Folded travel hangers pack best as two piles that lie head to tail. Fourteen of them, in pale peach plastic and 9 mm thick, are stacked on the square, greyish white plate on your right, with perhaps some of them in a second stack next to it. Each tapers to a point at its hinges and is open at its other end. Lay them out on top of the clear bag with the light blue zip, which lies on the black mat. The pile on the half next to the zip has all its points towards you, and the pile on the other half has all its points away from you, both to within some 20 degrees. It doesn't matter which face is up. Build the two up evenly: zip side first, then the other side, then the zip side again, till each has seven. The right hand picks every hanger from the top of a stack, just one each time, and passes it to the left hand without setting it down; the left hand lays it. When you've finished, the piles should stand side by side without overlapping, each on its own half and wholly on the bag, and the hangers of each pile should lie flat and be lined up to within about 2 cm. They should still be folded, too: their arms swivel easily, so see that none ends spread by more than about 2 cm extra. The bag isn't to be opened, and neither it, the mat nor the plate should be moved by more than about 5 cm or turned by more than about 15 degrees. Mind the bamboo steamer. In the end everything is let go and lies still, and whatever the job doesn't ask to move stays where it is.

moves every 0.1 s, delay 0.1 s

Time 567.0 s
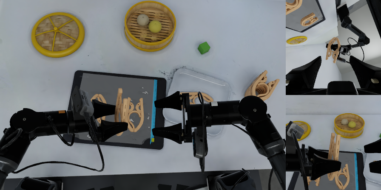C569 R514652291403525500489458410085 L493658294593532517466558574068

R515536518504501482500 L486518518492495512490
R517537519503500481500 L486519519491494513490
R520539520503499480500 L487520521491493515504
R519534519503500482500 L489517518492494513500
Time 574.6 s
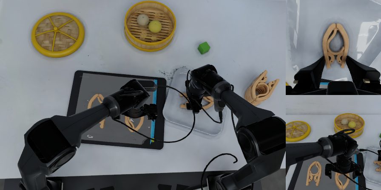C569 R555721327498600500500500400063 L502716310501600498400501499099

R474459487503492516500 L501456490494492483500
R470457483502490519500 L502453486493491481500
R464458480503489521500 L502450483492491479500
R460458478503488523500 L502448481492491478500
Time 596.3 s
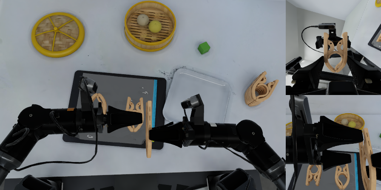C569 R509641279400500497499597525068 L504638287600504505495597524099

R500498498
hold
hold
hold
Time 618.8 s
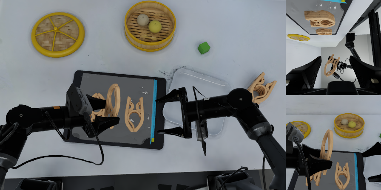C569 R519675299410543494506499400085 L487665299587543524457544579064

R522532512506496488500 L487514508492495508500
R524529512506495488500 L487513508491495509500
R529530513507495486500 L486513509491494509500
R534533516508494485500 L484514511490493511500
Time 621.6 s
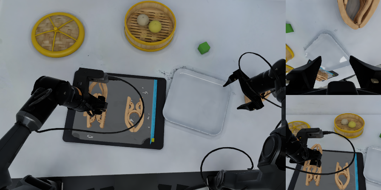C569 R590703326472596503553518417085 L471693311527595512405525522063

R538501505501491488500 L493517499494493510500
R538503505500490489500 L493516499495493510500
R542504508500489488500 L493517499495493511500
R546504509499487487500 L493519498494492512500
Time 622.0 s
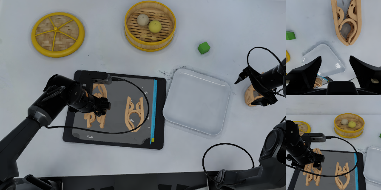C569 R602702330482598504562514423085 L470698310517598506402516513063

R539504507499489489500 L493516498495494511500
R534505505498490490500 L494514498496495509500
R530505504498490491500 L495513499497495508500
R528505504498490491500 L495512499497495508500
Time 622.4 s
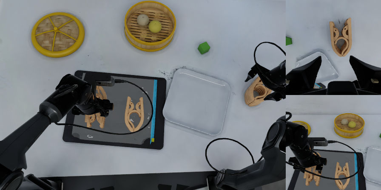C569 R612702333491600504570509429085 L470704309508600501401508506063

R526505503498491492500 L495511499498496507500
R523505503498493493500 L494508500499497506500
R519505502498494494500 L495506501499498505500
R514507500498495496500 L494508500499499504500
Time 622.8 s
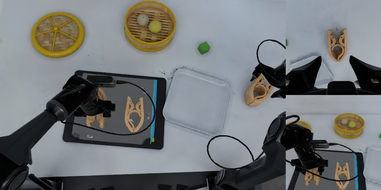C569 R618703335497600502575504435085 L470707309503600499400503502063

R510510499497496497500 L495509500500499504500
R509511499497497498500 L495510500500499503500
R508512499497498498500 L495511500
R508510499498498498500 L494510500
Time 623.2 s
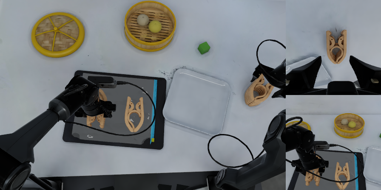C569 R619705335497600500577503436085 L470709309502600498400502501063

R508507499499498497500 L494507500
R508506498499498497500 L494505500
R508505499499498497500 L494504500
R507505499499498497500 L494504500
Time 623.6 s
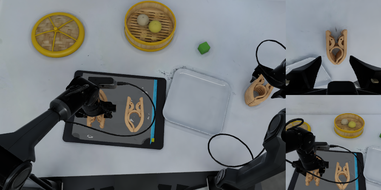C569 R619706335497600499577502436085 L470710309502600498400502501063

R507505499499498497500 L495503500
R507505499499498497500 L496502500
R506504499 L498501500
R504503499
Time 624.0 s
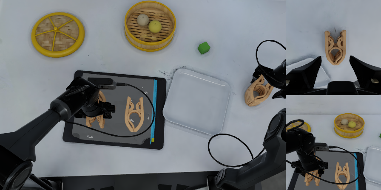C569 R620706335498600499577501437085 L469711309500600498400500501063

R502502499
hold
hold
hold
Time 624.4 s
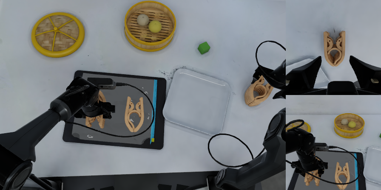C569 R621707335499600498578500437085 L468711309500600498400500501063

hold
R499507501 L500504500
R499513502 L499508500
R499515502 L500510500
R499513502 L500509501
R499509502 L500506501
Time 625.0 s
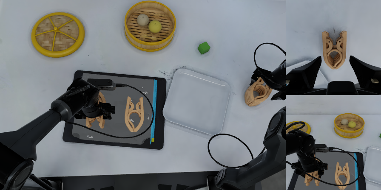C569 R621711335499600498578499437085 L468713308500600498400500501063

R498506502 L500504501
R498503501 L500502500
R498501501
R498500501500500500476 L500501500500501500537
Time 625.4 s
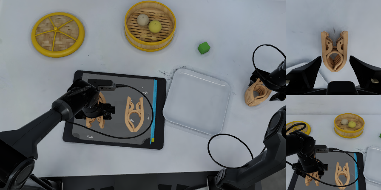C569 R621713335499600498578500437085 L468715309500600498400500501063

R498500501500500500476 L500501500500501500537
R498500501500500500488 L500501500500501500524
R499500501500500500494 L500500500500501500505
R499500501500500500494
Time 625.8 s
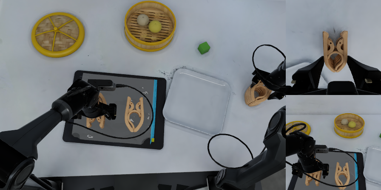C569 R621713335499600498578499437068 L468715309500600498400500501099

R499500501500500500494
R499500501500500500504
R496493500502498501500 L500493500500500499500
R492487500504496502500 L499485500500500497500
R481477498507494505500 L502476498500500494500
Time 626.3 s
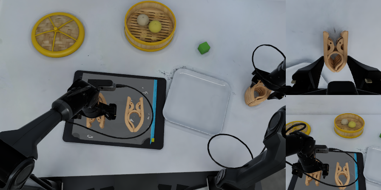C569 R621712335499600498578499438068 L468715309500600498400500502099

R471469498509493507500 L507467496501500491500
R462469497509493510500 L514466493500500488500
R456472496508492512500 L519469491499500487500
R459479495506493511500 L518474491499500488500
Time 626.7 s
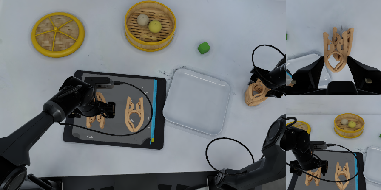C569 R613704335494600508582510444068 L470707308508600499400508502099

R457481495506493512500 L520475490499501487500
R455482494507492513500 L521475490499501486500
R453481494507492514500 L523474489499502484500
R451481493507492514500 L523474488499502484500
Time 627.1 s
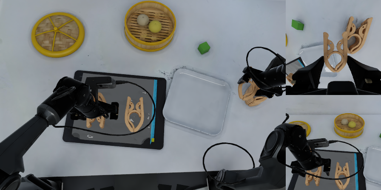C569 R601699333481597513584523451068 L475702305521598497402521502099

R451481493507492514500 L523474488499502483500
R450482492507492514500 L523474488499502483500
R463485494506494511500 L517480490499502487500
R463485493506494512500 L516480489499502487500
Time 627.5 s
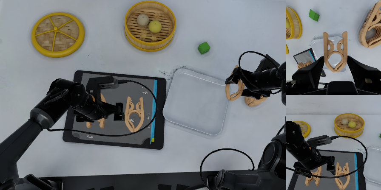C569 R587695331468593518583537459068 L482695302536593496407536504099

R460484492506493513500 L517479488499502486500
R453482491507492514500 L519476486498502484500
R462484493506493511500 L515480488499502487500
R463483492506494511500 L515479488499502487500
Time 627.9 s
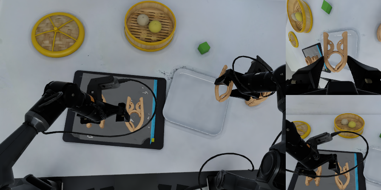C569 R575691329456587521580549466068 L487690300548587495413549505099

R460482490507494512500 L515477487499502486500
R455481488508493514500 L517474487499502484500
R464484491507494512500 L513479489500502487500
R465482491507494512500 L513478489500502486500
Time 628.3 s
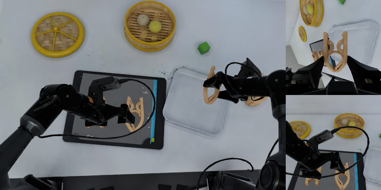C569 R564688326445581522576559473068 L491685297560580494420560506099

R463480490507494512500 L513475489501502485500
R457478487508493514500 L515471488501502483500
R467482490507494511500 L512476491501502486500
R468481490508495511500 L511475491501501486500
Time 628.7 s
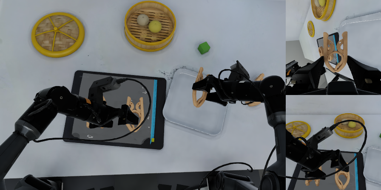C569 R553683322434572522570569481068 L495679295570571494430571508099

R466479488508495512500 L511473490502501485500
R461476485509494514500 L512469489503501483500
R470479489508495511500 L510474492502501486500
R471478488508495511500 L508473492503501486500
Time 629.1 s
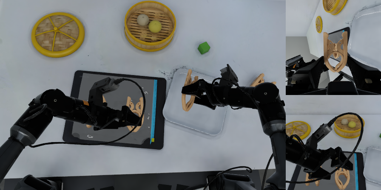C569 R542679317425563522562578489068 L498672292580560494440580510099

R469476485508495512500 L508471492503501485500
R465473481508494514500 L508467491504501483500
R474478485507495511500 L507472492503501486500
R470472480508494514500 L506466490504500483500
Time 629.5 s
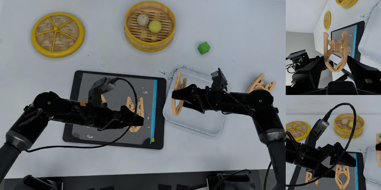C569 R533674312418553520553584497068 L501665291587549497452587512099

R463466472510492517500 L505458488505500480500
R458457463511490521500 L504451486507499476500
R460453459511489522500 L502448486508499475500
R467452458510489522500 L499451487507499477500
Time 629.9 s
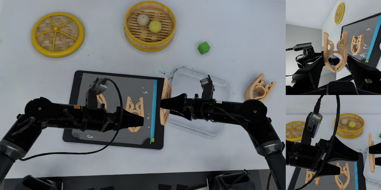C569 R521665302408537515538592509068 L502655289595531501469594517099

R471452458509489522500 L497453488507499478500
R479457463507490519500 L497461490506500482500
R486463469506492516500 L498470492504500486500
R491469476505494513500 L498477493503500490500
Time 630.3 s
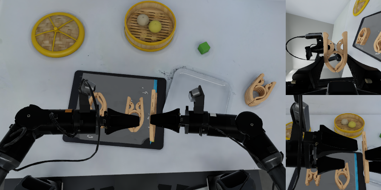C569 R512652289402517506517597519068 L502643287599512505487597523099

R494475482504496510500 L499482494502501492500
R496479485503496509500 L501486496502501494500
R498481487503497508500 L504489497502501496500
R499483488503497507500 L505492498501501497500
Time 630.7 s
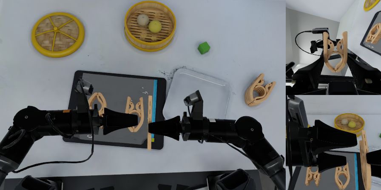C569 R510646283400508501508597522068 L502640287600506506493597524099

R499484489503497506500 L505493499
R499485491503497506500 L505493500
R499485491503498506500 L505492501
R500484490503498506500 L505492501
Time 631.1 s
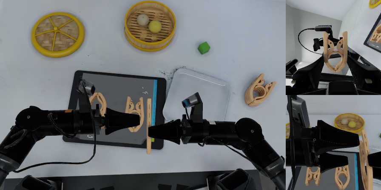C569 R509644281400505498504597523068 L503640287600506506493597524099

R500484491502498506500 L505491501501501497500
R501487494502499505500 L504490500501501497500
R501489496502499504500 L503490499501501497500
R501490497502499504500 L502490498501501497500
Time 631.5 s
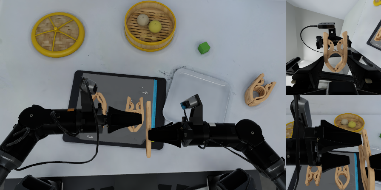C569 R509642279400502496501597524068 L504640288600506506493597524099

R501491497502500503500 L502490498501501497500
R501491497502500503500 L502490498501501497500
R501491498502500503500 L501492499
R501492499502500503500 L500495499
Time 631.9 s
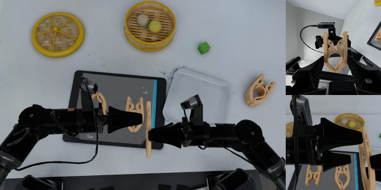C569 R509642278400501496500597524068 L504639287600504505495597524099

R501494499 L500498499
R501496499
R500497498
R500498498500499500490
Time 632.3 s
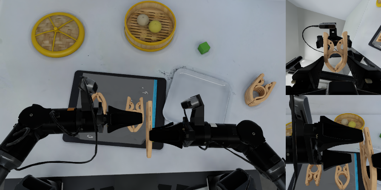C569 R509640278400499497499597525068 L504638287600503505495597525099

hold
R500500499500499500504
hold
R500501499499499500490
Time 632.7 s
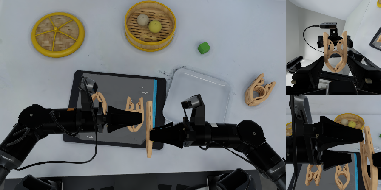C569 R509640278400499496498597526068 L504638287600503505495597525099

hold
R500501500499500500504
hold
hold
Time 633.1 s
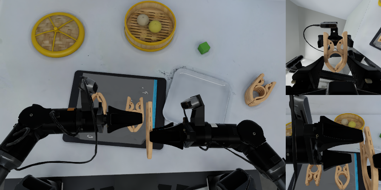C569 R509640278400499496498597526068 L504638287600503505496597525099

R500501501499500500490 L508499500501500500495
L516498501501500501495
R500501501500500500504 L518498503
L517499506
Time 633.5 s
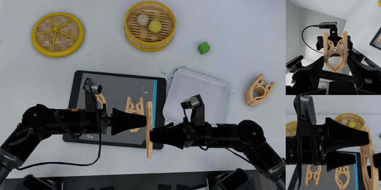C569 R509640278400499496498597526068 L507637286600503503496597526095

R500501501500500500490 L512501506
L508501506
R500501500500500500504 L504501505
L503500505
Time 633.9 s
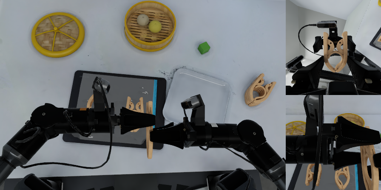C569 R509640278400499496497597526068 L511637287600504503495597526095

R500501500500500500490 L501500504501499500462
L501501504501499500462
R500500500500500500504 L500501504500499500477
L500499503500499500494
